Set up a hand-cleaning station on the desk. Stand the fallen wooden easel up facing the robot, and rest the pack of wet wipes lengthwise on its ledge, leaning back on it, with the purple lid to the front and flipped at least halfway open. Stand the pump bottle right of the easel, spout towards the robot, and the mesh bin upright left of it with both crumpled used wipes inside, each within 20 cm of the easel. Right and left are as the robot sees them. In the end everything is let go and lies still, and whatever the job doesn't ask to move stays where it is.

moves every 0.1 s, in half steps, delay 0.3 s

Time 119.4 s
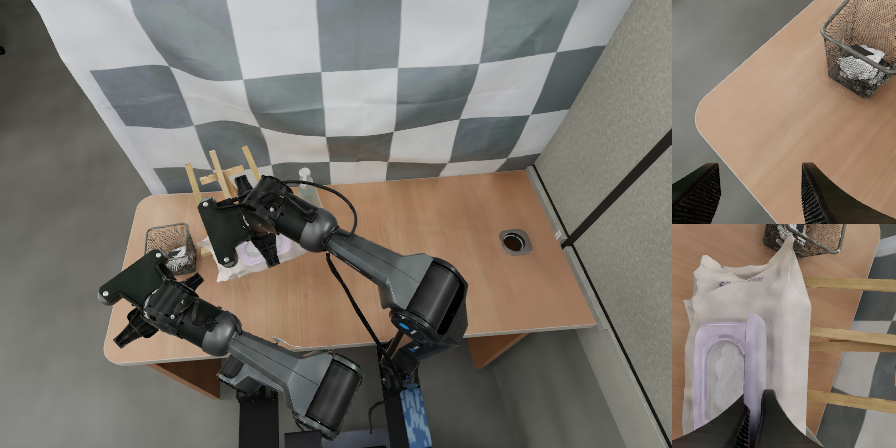C559 R451667351468588536465454581002 L409683314451582528565514575045

R451440557528496519499
R460438547528494519499
R471442543527494520499
R479446540526496518499
R482448539526496518499
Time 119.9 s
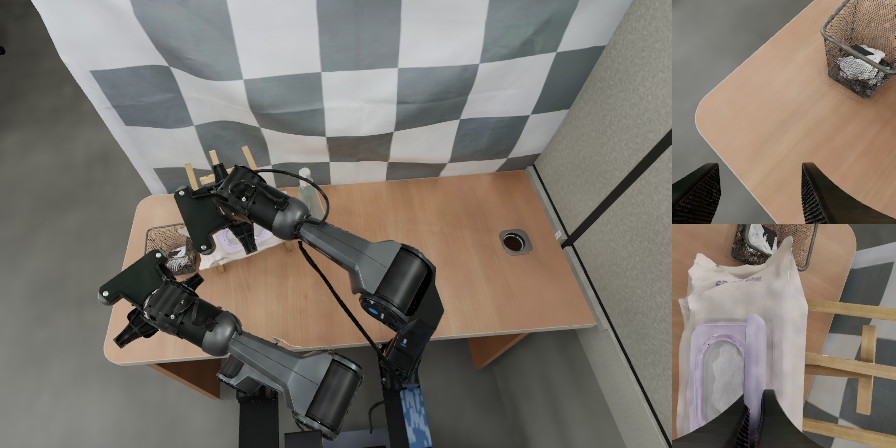C559 R442668357467586539465451579002 L409683314451582528565514575045

R483452534524496519499
R485454533523494517499
R485454533523494517499
R484452532523494517499
R483452530523494517499
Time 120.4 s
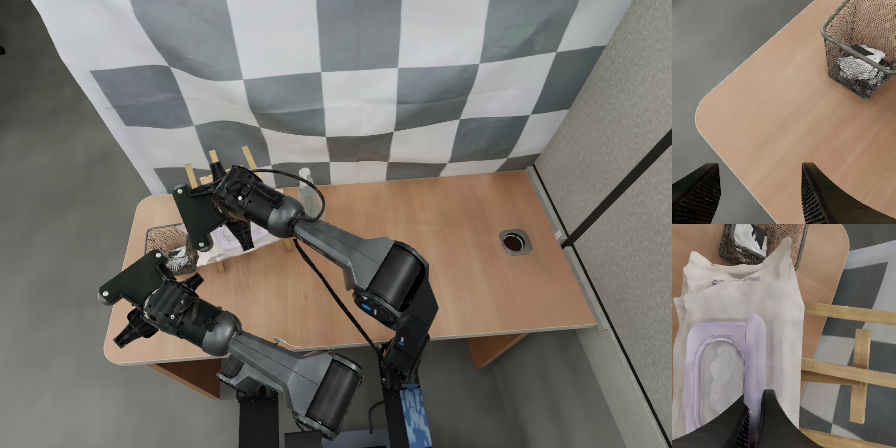C559 R441670360466585540466449579002 L409683314451582528565514575045

R484446527523494517499
R486440525523494517499
R486438525523494517499
R487436522523494517499
R487436522521494518499
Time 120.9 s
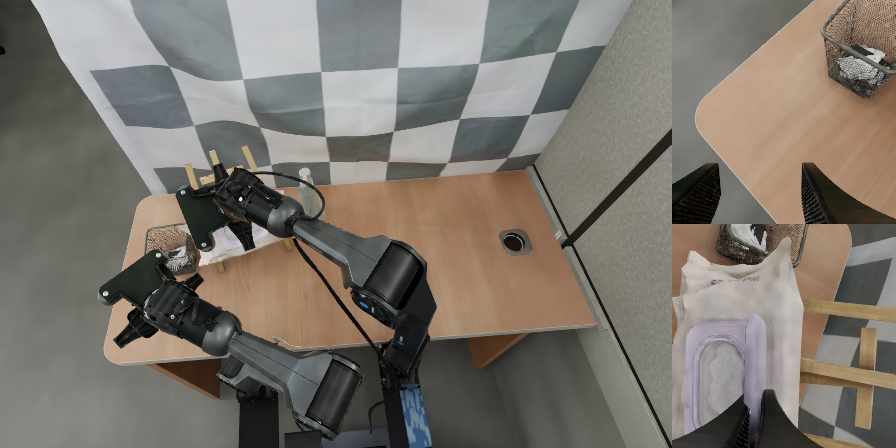C559 R441673361466585541466449579002 L409683314451582528565514575045

R487436522521494518499
R488440519521496516499
R490448514516496513499
R493462509510498509499
R496480501504498505499
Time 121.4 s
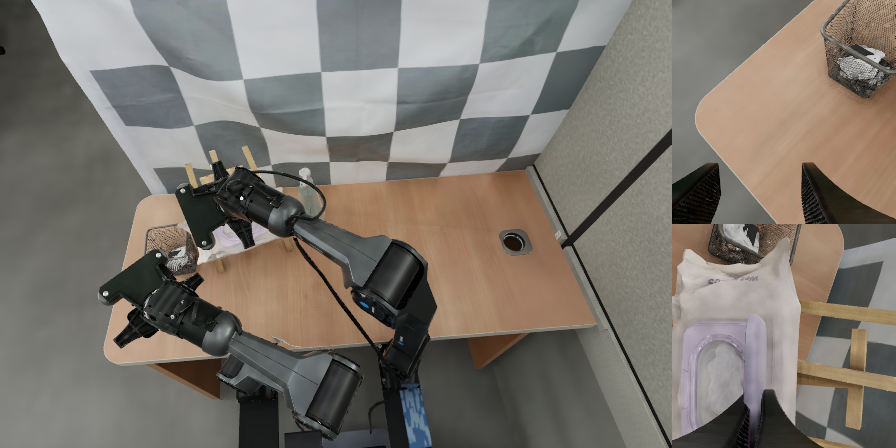C559 R440670363463582544466444576002 L409683314451582528565514575045

R499496498
hold
R499504498
hold
hold
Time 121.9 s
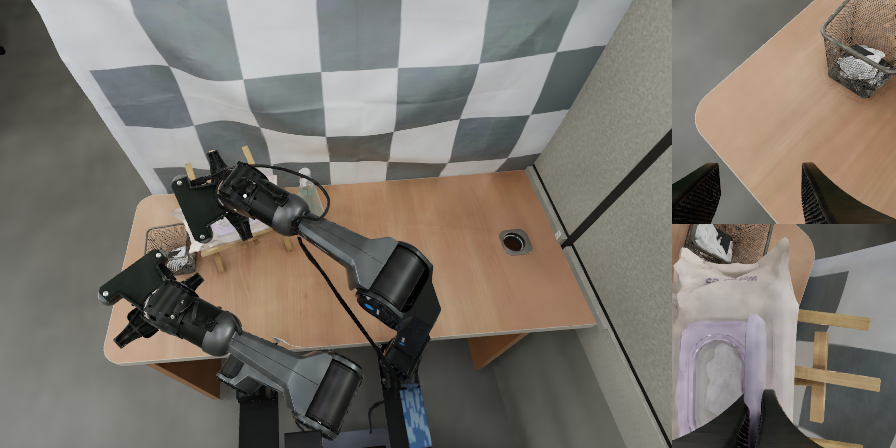C559 R439665364459578547467439572002 L409683314451582528565514575045

hold
hold
hold
R500506504
R497510510500502500499
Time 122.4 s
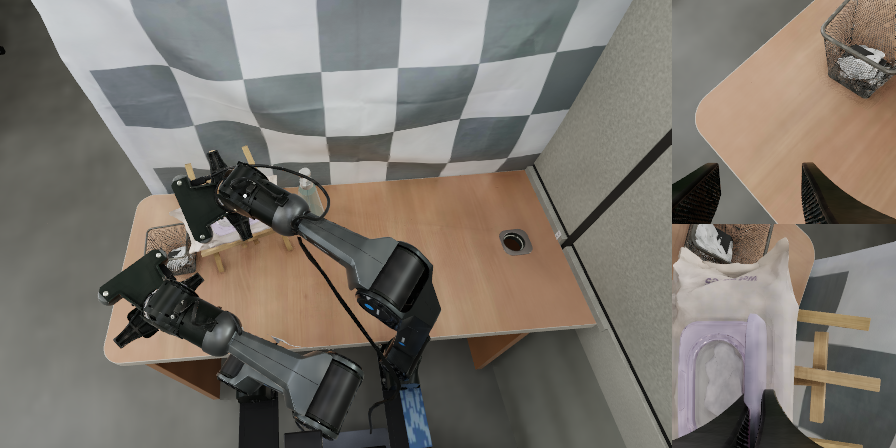C559 R439665364459578547467439572002 L409683314451582528565514575045

R497510510
R496516508
R496522508
R498524507
R500526504
R501526502
R501522502
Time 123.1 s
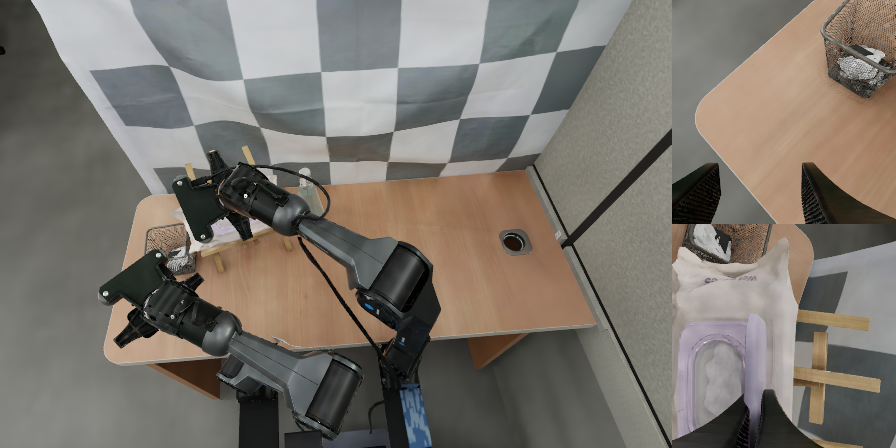C559 R439666365459578548467439572002 L409683314451582528565514575045

R502520499
R501518497
R501514497
R500512496
R502514495
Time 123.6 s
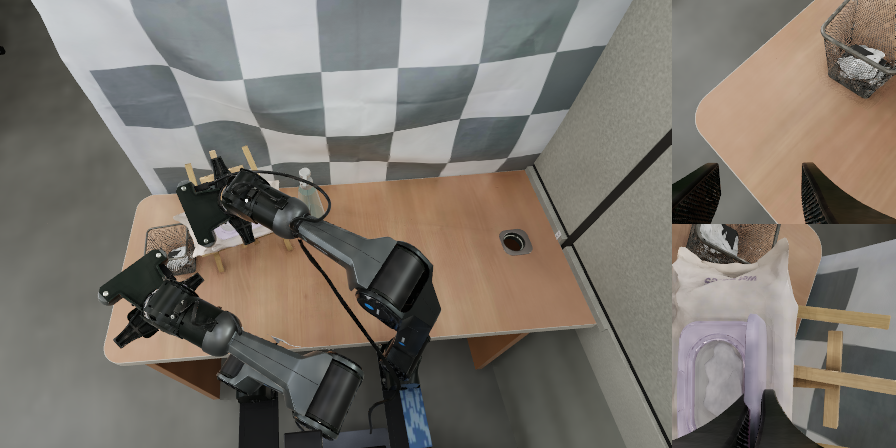C559 R439670365460579547467440573002 L409683314451582528565514575045

R500514496
R502516495
R502518495
R502516495
R504520492
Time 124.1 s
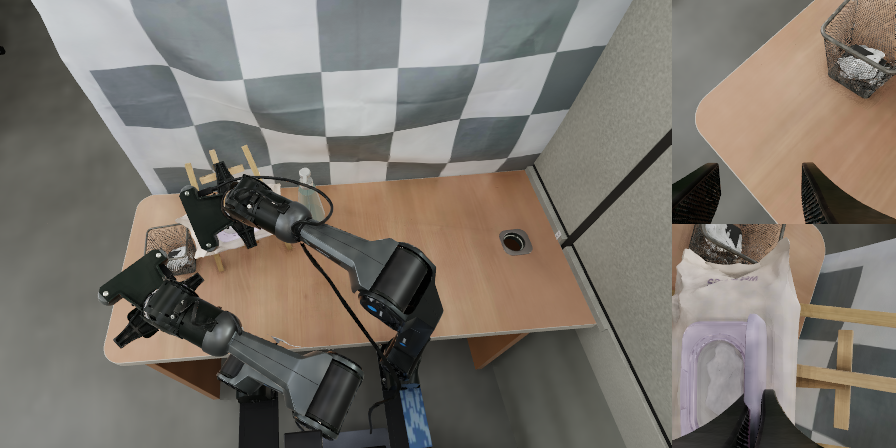C559 R440672364459578548468439573002 L409683314451582528565514575045

R505526490
R505526492
R505530490495504498499
R507534489494504496499
R507534489494504496499
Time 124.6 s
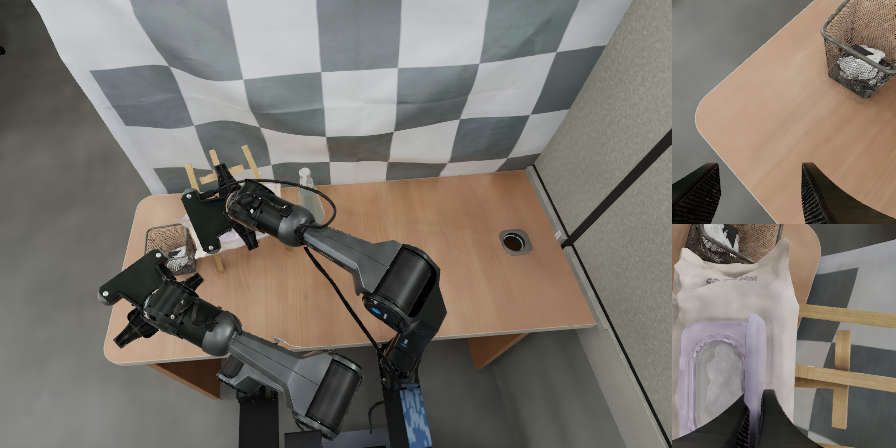C559 R440672364458576549468437571002 L409683314451582528565514575045

R508538486492504496499
R509544484492504496499
R508542486490506495499
R508542486490506495499
R508542486489506493499
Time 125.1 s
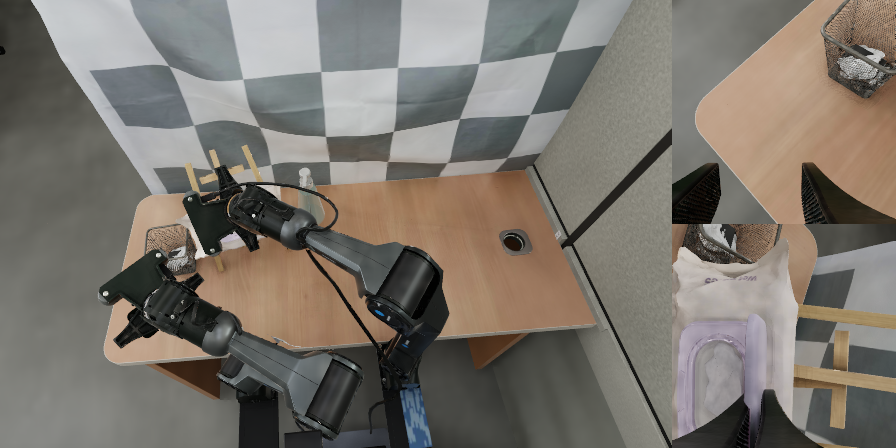C559 R440672364457574551469434569002 L409683314451582528565514575045

R508540486487506494499
R508540486487506494499
R508540486487506494499
R508538488489506493499
R500500500500500500499
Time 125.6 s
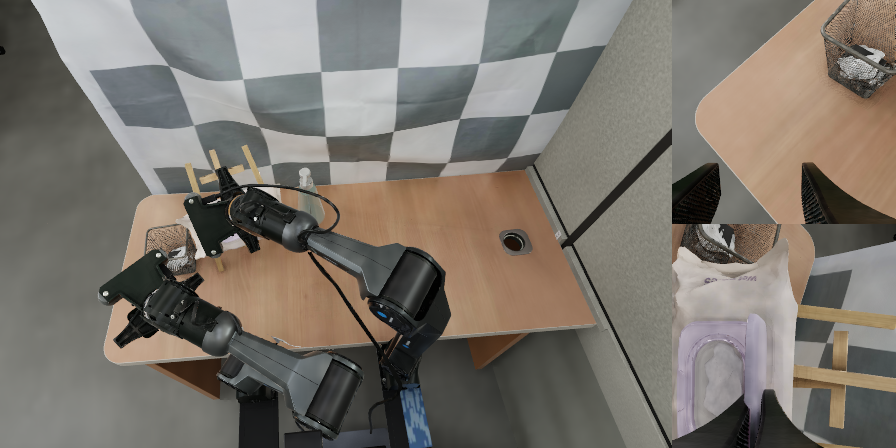C559 R440673363456574552469434568002 L409683314451582528565514575045

R500500500
hold
hold
R500500500500500500531
R500500500500500500531
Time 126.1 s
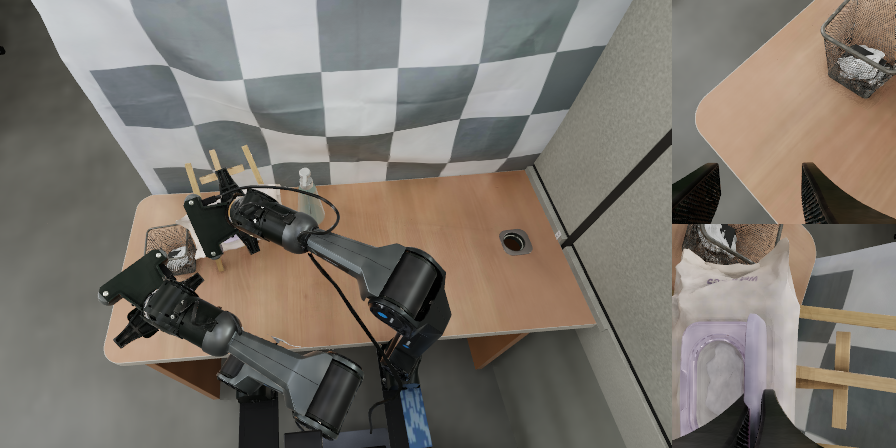C559 R440673363457574552469434568002 L409683314451582528565514575045

R501500502502498499522
R500496504
R500494504
R499494503
R499494503
R496488508500500500500
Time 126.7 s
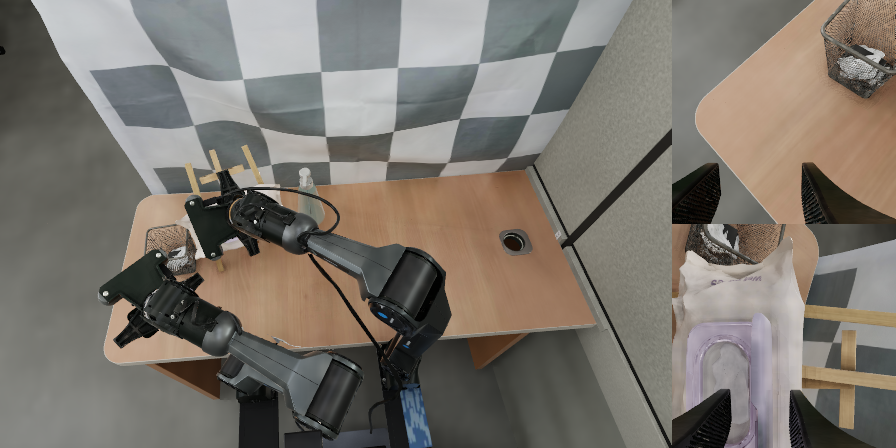C559 R440674362457574551470435570031 L409683314451582528565514575045

R496480512
R494468519497502497500
R497468527493504494500
R500470530490506491500
R500470530490506491500
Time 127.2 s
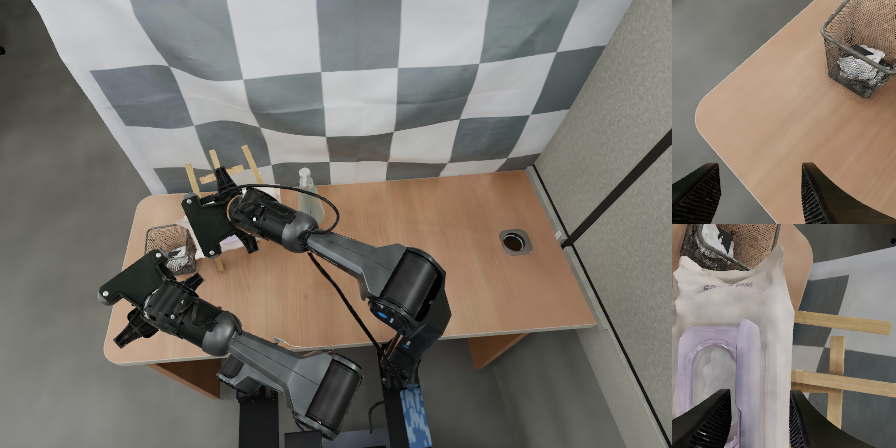C559 R438669364455573551469433568031 L409683314451582528565514575045

R503484520491504493500
R506498511493502494500
R506508504496502495500
R505512502496502495500
R505510502496502495500
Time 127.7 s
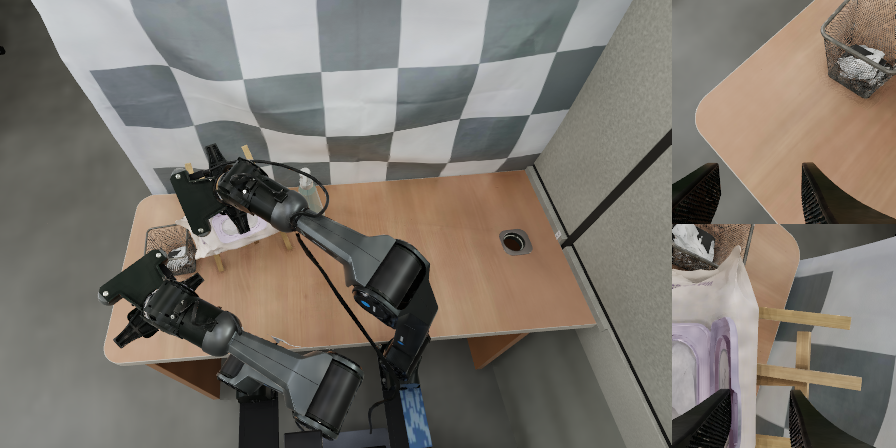C559 R437663368457576550469436571031 L409683314451582528565514575045

R505510502496502495500
R503508503
R503504503
hold
hold
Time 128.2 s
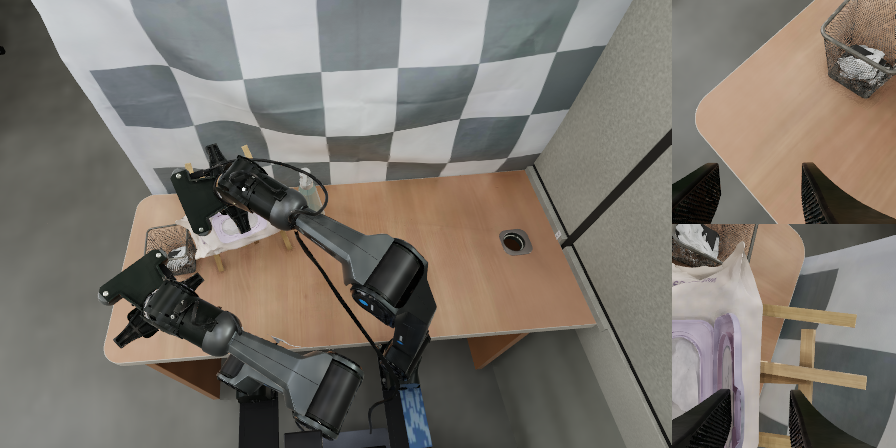C559 R438664368459577549468438572031 L409683314451582528565514575045

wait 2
R507488491
R515474482
R538460477501504502500
R559446474501506504500
R556452477501506504500
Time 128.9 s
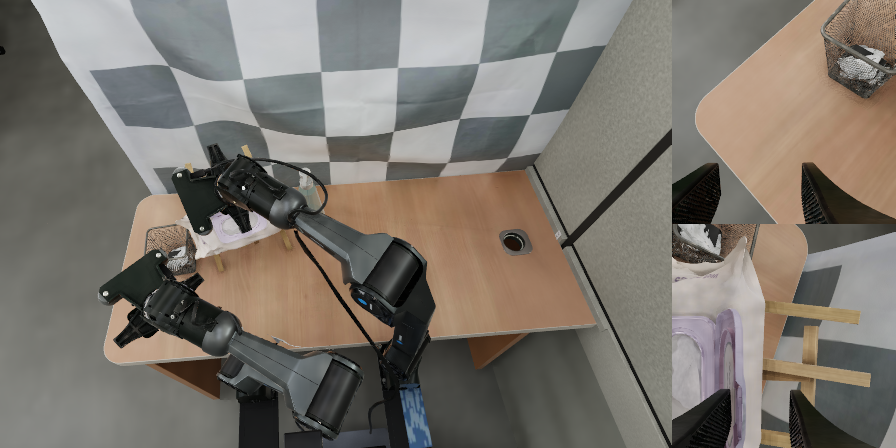C559 R439664368461578548468439573031 L409683314451582528565514575045

R569472489501510502500
R579490500499514503500
R589498505499518503500
R594500506500518504500
R592502502500518506500
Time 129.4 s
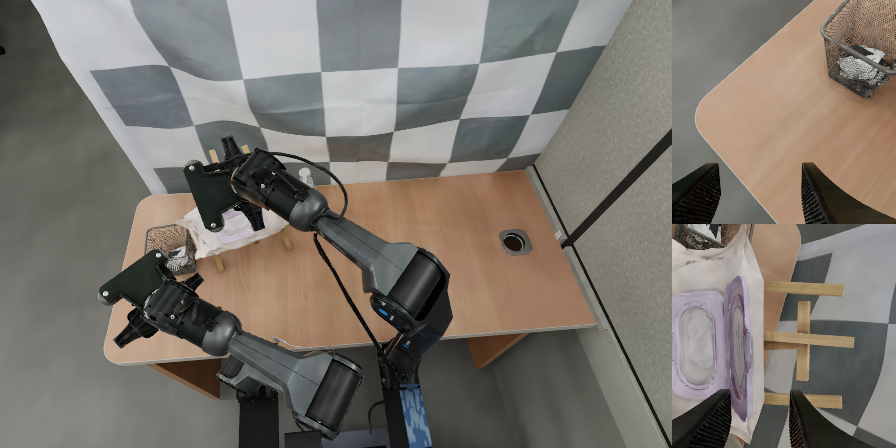C559 R450656366462577551473438574031 L409683314451582528565514575045

R592504500501518508500
R588504497502520510500
R585506494504520511500
R585508492505520513500
R584512490506522515500
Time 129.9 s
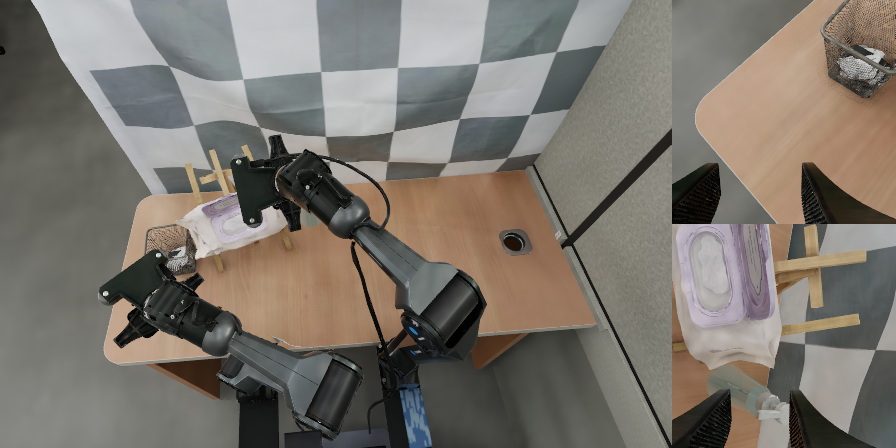C559 R470658366468577554486439578031 L409683314451582528565514575045

R583514488508522516500
R581516489508522516500
R581518487512524515500
R581520487514524514500
R581522487514524516500
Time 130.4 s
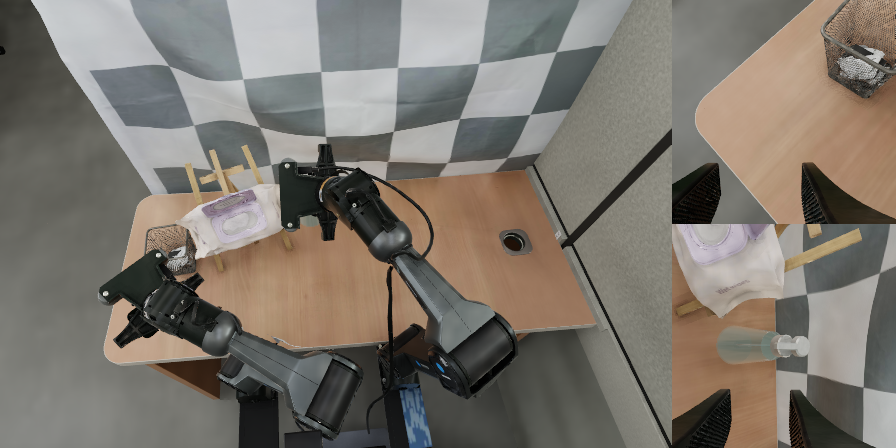C559 R489661364471574561503437578031 L409683314451582528565514575045

R581524487516526513500
R579524488518526508500
R573522490517524506500
R552514496514518503500
R543510495513514500500
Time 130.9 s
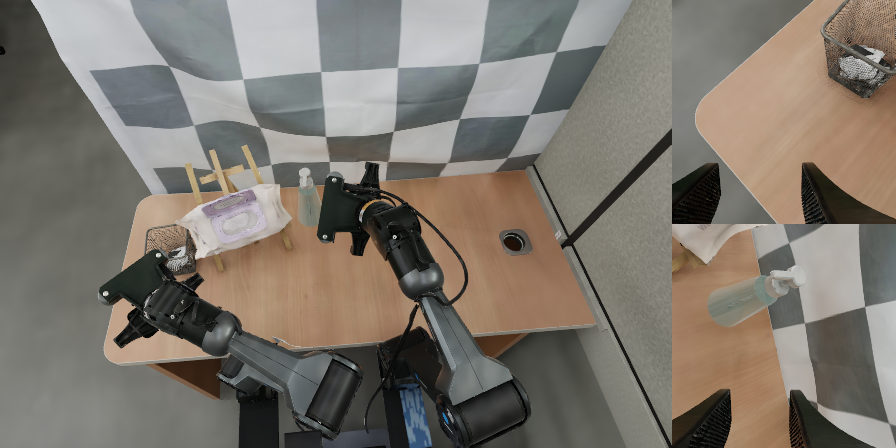C559 R506667361478567571522433571031 L409683314451582528565514575045

R538508494512512498500
R540510494512512498500
R535508496509510497500
R526506497509508497500
R520504497507506497500
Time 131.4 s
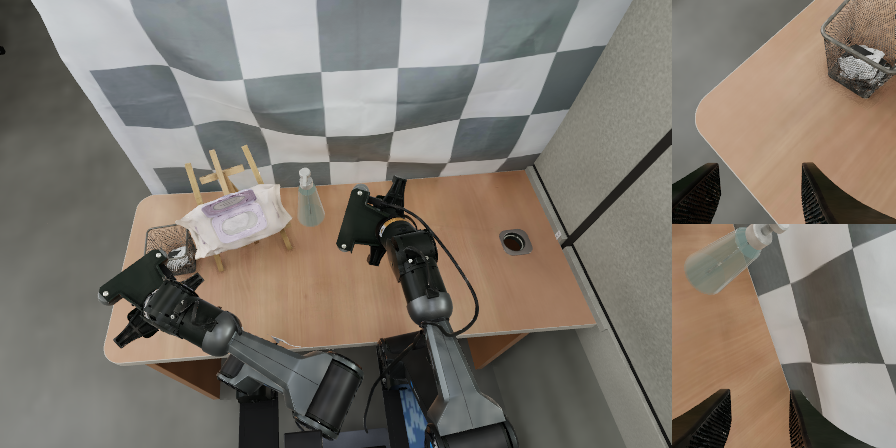C559 R517670360487563577530429564031 L409683314451582528565514575045

R518502497508506499500
R518502497507506497500
R518502497507506497500
R516504498508504499500
R513502500506504498500
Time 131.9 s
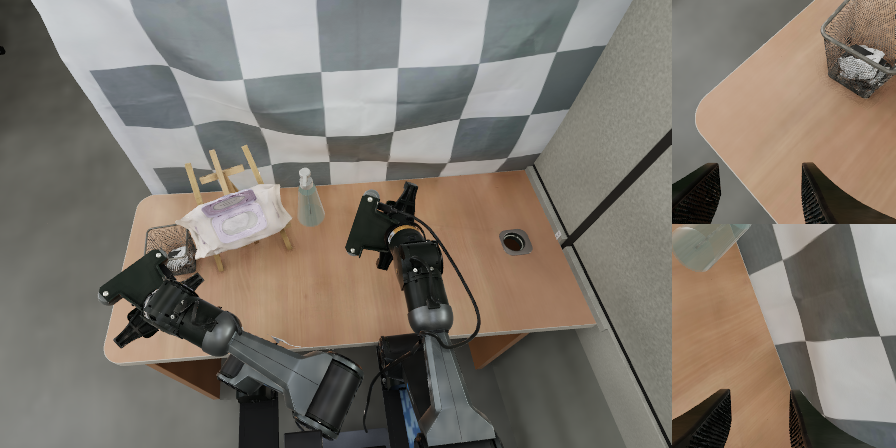C559 R521672359492561579532427560031 L409683314451582528565514575045

R506500500
hold
hold
hold
hold
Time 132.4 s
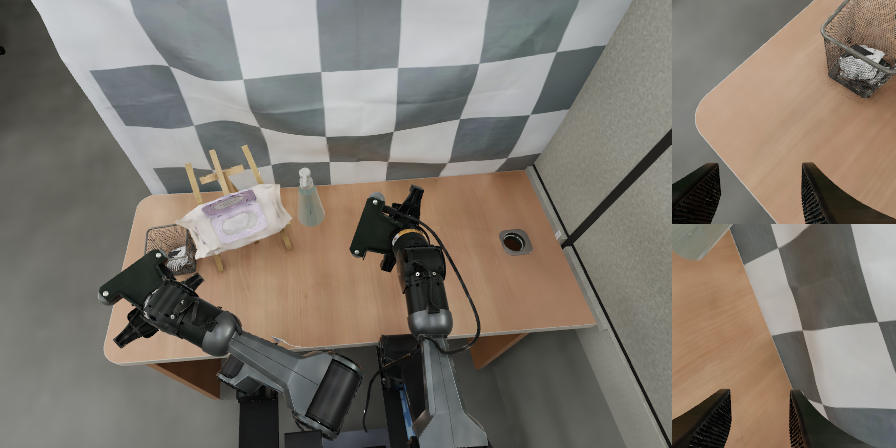C559 R524672358494561579533426559031 L409683314451582528565514575045

hold
hold
hold
hold
hold
hold
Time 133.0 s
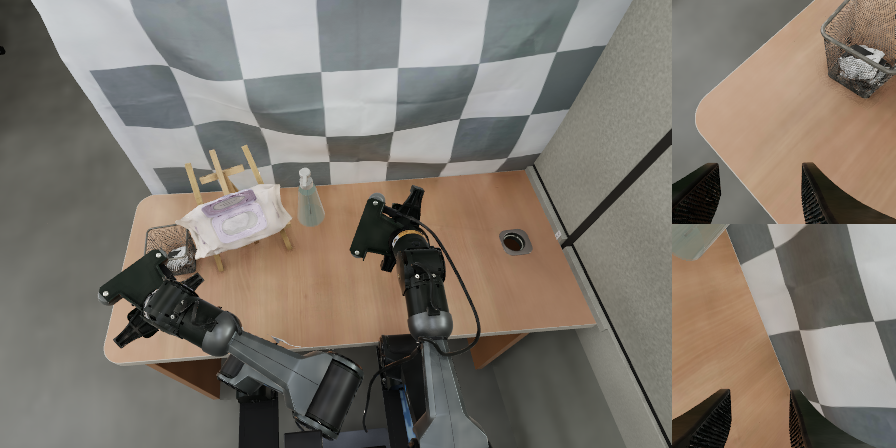C559 R524672358494559580533425558031 L409683314451582528565514575045

hold
hold
hold
hold
hold
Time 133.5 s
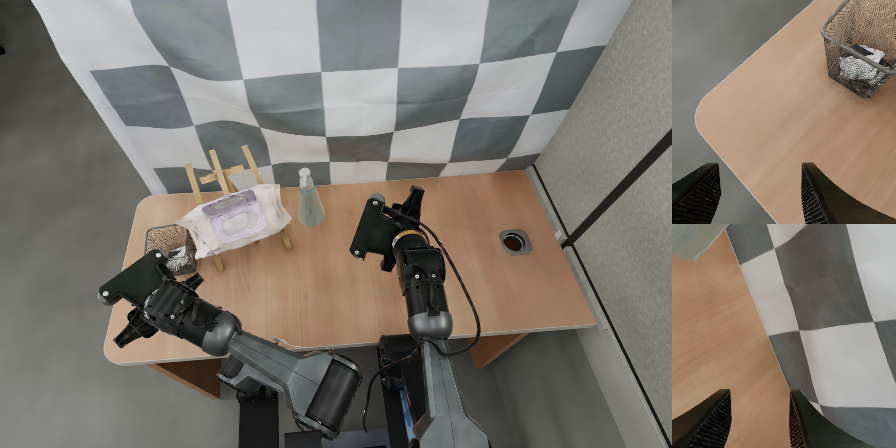C559 R524672358494559580533425557031 L409683314451582528565514575045

hold
hold
hold
hold
hold
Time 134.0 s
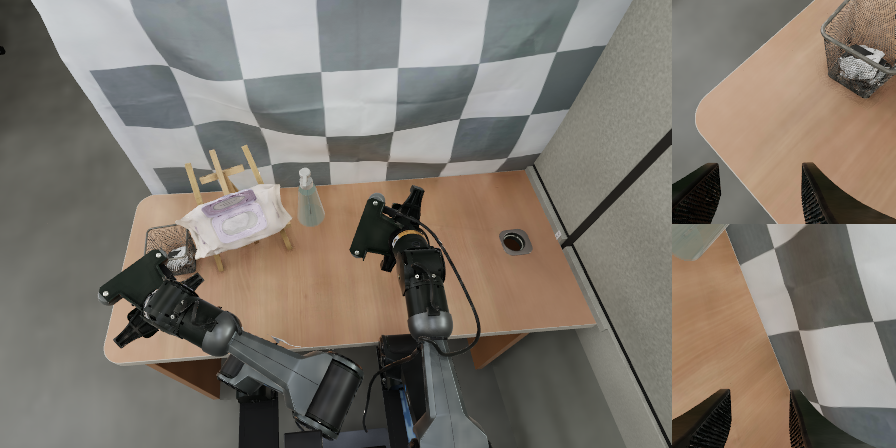C559 R524672358494559580533425557031 L409683314451582528565514575045

done
